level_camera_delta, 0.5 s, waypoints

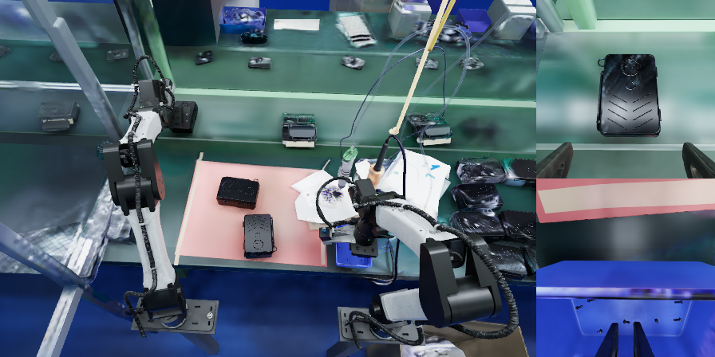R 254 868 344, 1 100 -1, 11 1 99, 13. L -306 789 772, 4 71 71, 100 0 -5, 93. Camera 891, 1 83 56, 100 -1 0

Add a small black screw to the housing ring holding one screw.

R500511499500500500499 L500500500500500500501
